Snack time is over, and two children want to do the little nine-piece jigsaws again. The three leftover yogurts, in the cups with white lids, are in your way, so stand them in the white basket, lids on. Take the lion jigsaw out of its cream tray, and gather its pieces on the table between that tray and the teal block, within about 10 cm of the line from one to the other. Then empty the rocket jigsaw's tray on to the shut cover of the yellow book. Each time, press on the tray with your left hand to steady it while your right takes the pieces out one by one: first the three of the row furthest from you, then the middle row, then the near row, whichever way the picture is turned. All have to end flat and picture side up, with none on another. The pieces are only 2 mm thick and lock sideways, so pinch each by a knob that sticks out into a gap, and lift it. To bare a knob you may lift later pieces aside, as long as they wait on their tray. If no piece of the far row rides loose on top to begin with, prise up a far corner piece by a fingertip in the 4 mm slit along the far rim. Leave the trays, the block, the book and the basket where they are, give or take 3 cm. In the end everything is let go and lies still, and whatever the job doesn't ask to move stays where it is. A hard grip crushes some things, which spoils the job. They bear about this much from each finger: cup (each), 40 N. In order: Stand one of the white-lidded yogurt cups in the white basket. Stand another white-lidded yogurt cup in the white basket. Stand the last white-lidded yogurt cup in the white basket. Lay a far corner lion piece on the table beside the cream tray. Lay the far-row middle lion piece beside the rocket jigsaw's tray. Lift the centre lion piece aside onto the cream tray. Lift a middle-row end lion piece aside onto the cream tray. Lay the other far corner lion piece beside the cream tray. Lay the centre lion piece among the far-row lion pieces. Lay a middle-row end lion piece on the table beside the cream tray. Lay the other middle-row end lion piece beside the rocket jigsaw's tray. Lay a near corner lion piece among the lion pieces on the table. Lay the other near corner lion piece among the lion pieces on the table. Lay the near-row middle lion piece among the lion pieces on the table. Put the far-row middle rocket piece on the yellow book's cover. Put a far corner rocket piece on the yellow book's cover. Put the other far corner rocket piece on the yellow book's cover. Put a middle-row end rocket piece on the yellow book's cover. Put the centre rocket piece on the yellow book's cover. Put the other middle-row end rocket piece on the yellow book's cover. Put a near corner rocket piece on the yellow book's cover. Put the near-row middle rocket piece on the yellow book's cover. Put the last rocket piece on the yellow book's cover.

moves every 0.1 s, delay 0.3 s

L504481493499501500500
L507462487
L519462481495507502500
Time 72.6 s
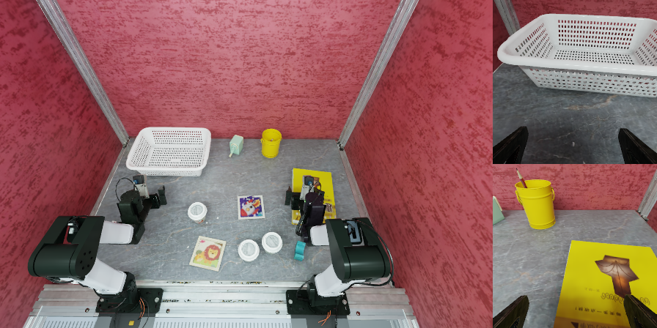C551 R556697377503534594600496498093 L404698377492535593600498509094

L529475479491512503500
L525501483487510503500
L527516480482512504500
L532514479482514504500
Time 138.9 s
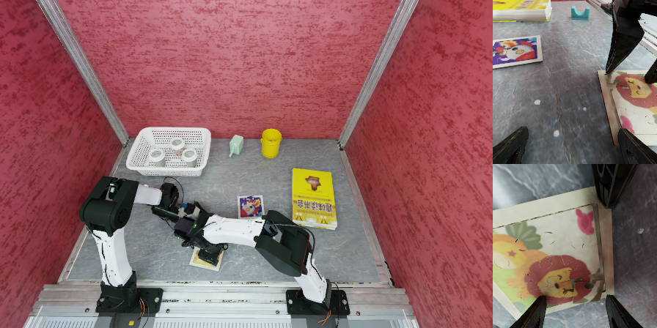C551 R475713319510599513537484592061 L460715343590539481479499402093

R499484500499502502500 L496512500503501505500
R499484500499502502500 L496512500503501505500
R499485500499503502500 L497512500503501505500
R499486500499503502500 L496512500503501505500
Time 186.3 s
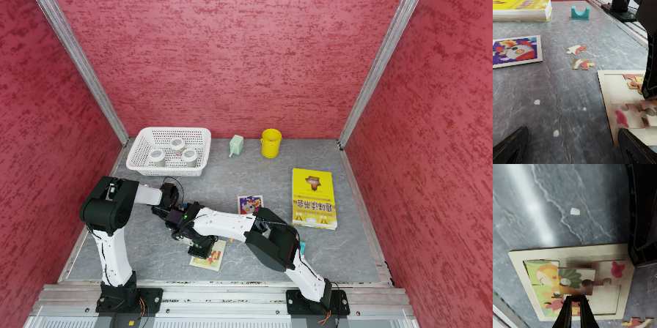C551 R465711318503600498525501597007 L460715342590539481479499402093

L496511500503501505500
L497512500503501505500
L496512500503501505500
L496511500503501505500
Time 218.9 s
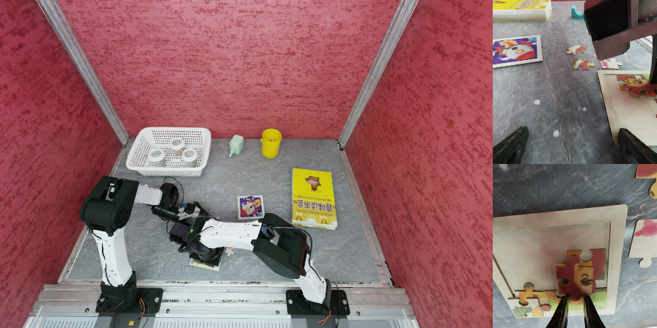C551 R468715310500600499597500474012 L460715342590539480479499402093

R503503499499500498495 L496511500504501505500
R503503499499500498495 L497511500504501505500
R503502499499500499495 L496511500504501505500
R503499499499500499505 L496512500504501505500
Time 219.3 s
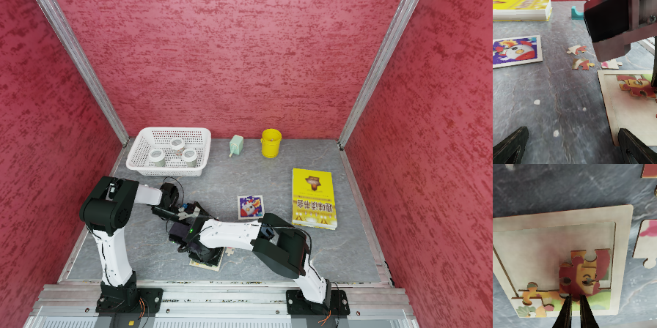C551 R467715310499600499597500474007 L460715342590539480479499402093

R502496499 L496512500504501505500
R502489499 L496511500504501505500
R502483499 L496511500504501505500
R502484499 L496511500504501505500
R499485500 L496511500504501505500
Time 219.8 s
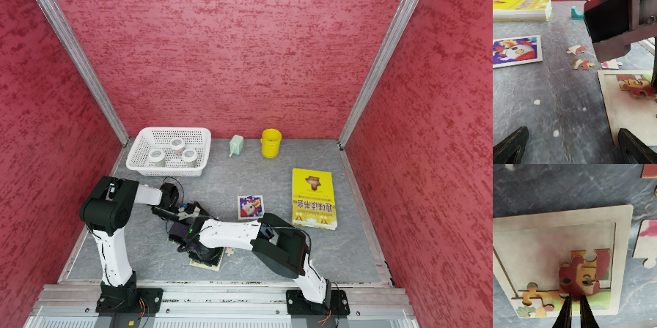C551 R467715310500600499597500474007 L460715342590539480479499402093

R496486501 L496511500504501505500
R494487502501500504500 L496512500504501505500
R493487502501500504500 L497511500504501505500
R492487502501500504500 L496511500504501505500
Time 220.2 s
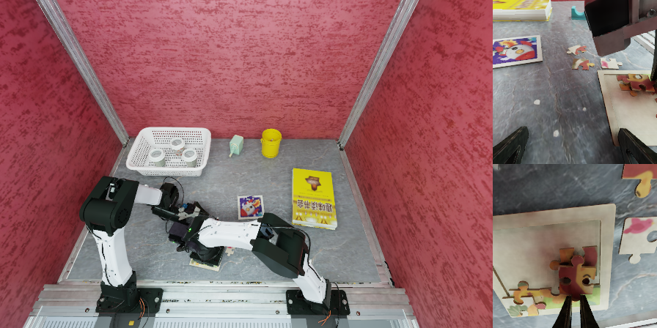C551 R470714309504600498597495474007 L460715342590539480479499402093

R493488502501500504500 L496511500504501505500
R495490501501500503500 L496511500504501505500
R498493500 L496511500504501505500
R498493500 L496511500504501505500
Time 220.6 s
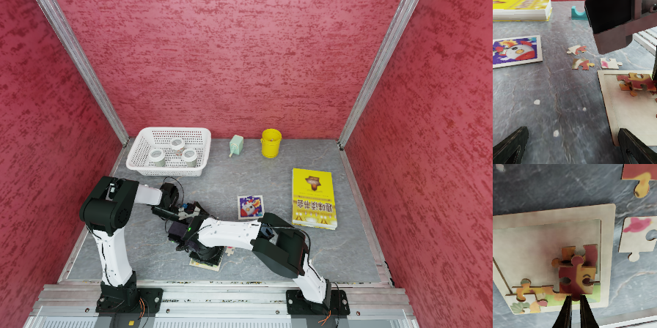C551 R468712310503600498597497474007 L460715342590539480479499402093

R498493500 L496511500504501505500
R498494500 L496511500504501505500
R498495500 L496511500504501505500
R499498500 L496511500504501505500
L496511500504501505500
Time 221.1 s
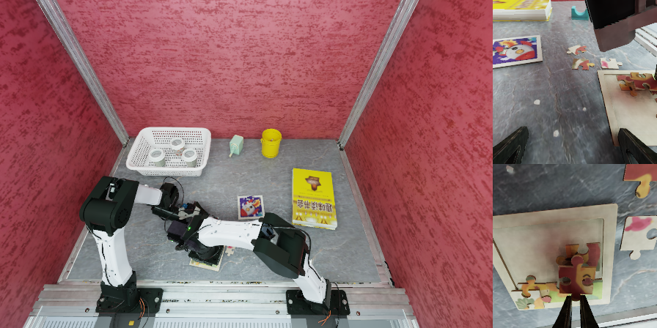C551 R468711310502600498597498474007 L460715342590539480479499402093

L496511500504501505500
L497511500504501505500
R511502502500492500500 L497511500504501505500
R522502503500484500500 L496511500504501505500
R533503505500477500500 L496512500504501505500
R535505507500473500500 L496511500504501505500
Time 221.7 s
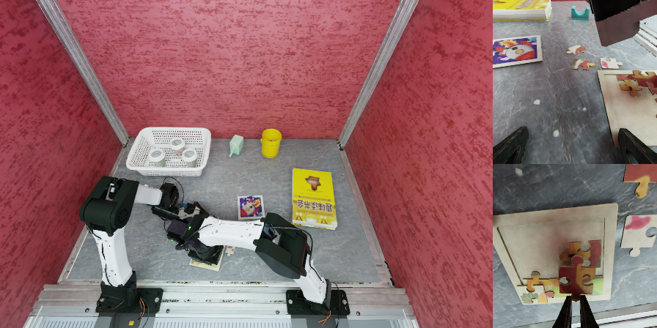C551 R468710310501600499597499475007 L460715342590539480479499402093

R534507511500472501500 L496511500504501505500
R533508511500471501500 L496511500504501505500
R532508510500470501500 L496511500504501505500
R532507509500470501500 L496511500504501505500
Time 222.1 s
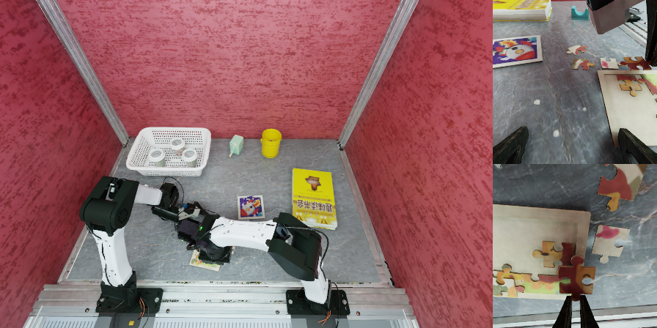C551 R479710310502600498600498497007 L460715342590539480479499402093

R532507509500469501500 L496511500504501505500
R533508509500469501500 L496511500504501505500
R532509509500470501500 L496511500504501505500
R529509508500471501500 L496511500504501505500
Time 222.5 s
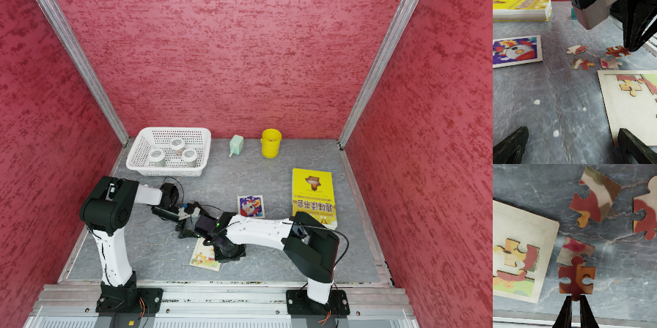C551 R490710312503600498597498524007 L460715342590539480479499402093

R521508506501477501500 L496511500504501505500
R515512505501482501500 L496512500504501505500
R510516504500487500500 L496512500504501505500
R508517505500491500500 L496511500504501505500
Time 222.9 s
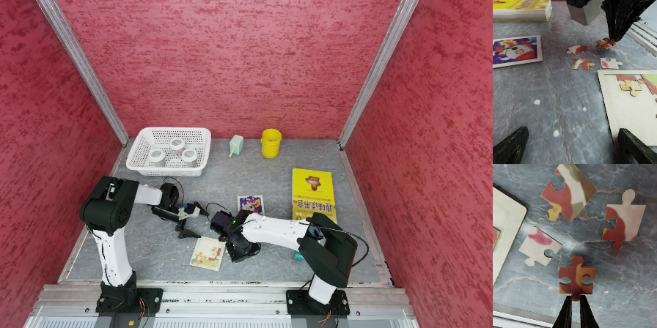C551 R500711314502600498588499547007 L460715342590539480479499402093

R505513505500495500500 L497511500504501505500
R503511504500497500500 L497511500504501505500
R503509503 L496511500504501505500
R504509502 L496512500504501505500
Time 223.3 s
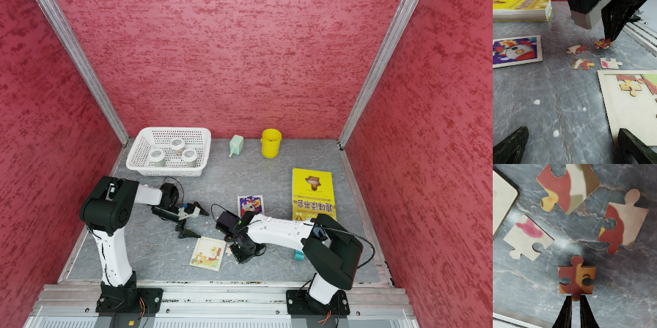C551 R502713314502600499583499556007 L460715342590539480479499402093

R504509502500499499514 L496511500504501505500
R504509502500499499511 L496511500504501505500
R504508502500500499507 L496511500504501505500
R502506501 L496511500504501505500
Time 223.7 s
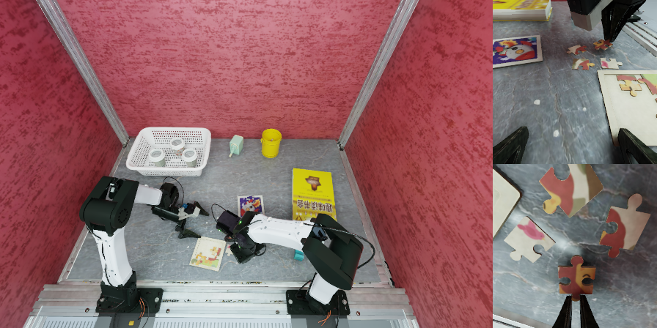C551 R502713314501600499582500557011 L460715342590539480479499402093

R502504501 L496511500504501505500
R501503500 L496511500504501505500
R501500500 L496511500504501505500
R502496500 L496511500504501505500
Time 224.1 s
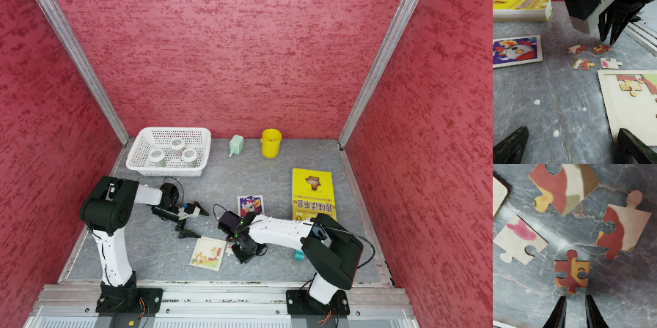C551 R503714314501600499582499557018 L460715342590539480479499402093

R501489500 L496511500504501505500
R500483500 L496511500504501505500
R500483501 L496512500504501505500
R498485502 L496511500504501505500
R498487502 L496511500504501505500
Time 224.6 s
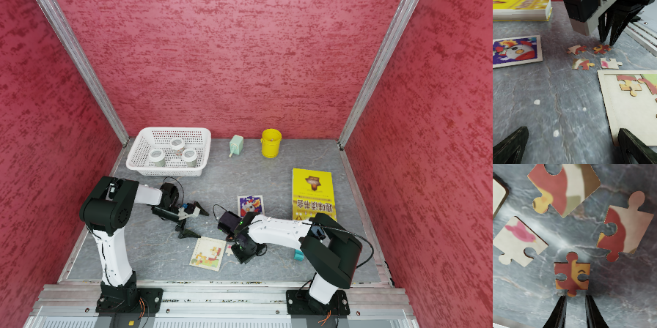C551 R503714314503600498582499557018 L460715342590539480479499402093

R498488502 L496511500504501505500
R498488502 L496511500504501505500
R497488502 L497511500504501505500
R497490502 L497511500504501505500
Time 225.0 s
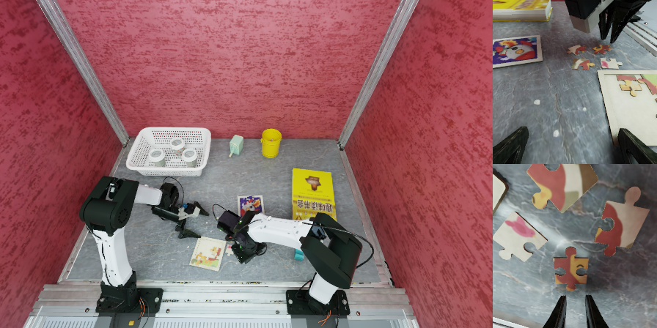C551 R503714314504600498582498557018 L460715342590539480479499402093

R498493502 L496511500504501505500
R500498500 L496511500504501505500
L496511500504501505500
L496511500504501505500
